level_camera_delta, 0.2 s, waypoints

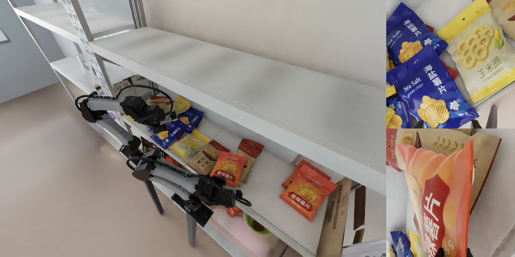R 146 769 377, 45 55 70, -14 82 -55, 16. L -143 623 621, 48 75 46, 24 39 -89, 40. Camera 846, 0 72 69, 100 0 0

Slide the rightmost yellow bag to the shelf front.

R495506500502500504497 L500500500500500500501
